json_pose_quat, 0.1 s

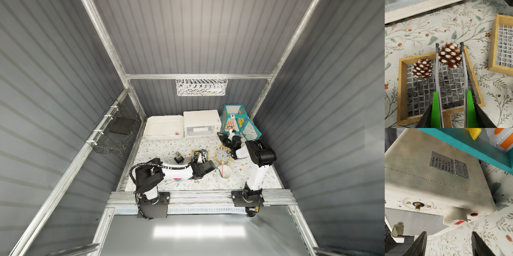R 447 -183 96, 86 47 -21, 2 -44 -90, 53. L 224 -19 84, 72 -18 -67, -26 -96 -3, 41. Camera -115 49 882, 63 0 -77, -1 -100 -1
{"right": {"position": [0.447, -0.183, 0.096], "rotation": [0.467, -0.735, 0.253, -0.421], "gripper": 0.053}, "left": {"position": [0.224, -0.019, 0.084], "rotation": [0.043, 0.905, -0.127, 0.405], "gripper": 0.041}}

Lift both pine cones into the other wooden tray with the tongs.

{"right": {"rotation": [0.466, -0.736, 0.253, -0.421], "gripper": 0.054}, "left": {"position": [0.228, -0.019, 0.090], "rotation": [0.051, 0.898, -0.109, 0.423], "gripper": 0.036}}
